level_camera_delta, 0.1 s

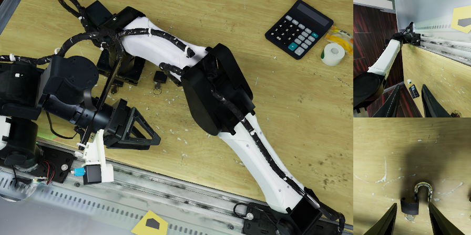R -144 833 522, -16 98 14, 95 19 -25, 56. L -55 661 276, 84 48 -25, -46 88 15, 36. Camera 854, 0 90 44, 100 0 0

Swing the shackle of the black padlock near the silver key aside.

R500472500501500500501 L501496501501500498501
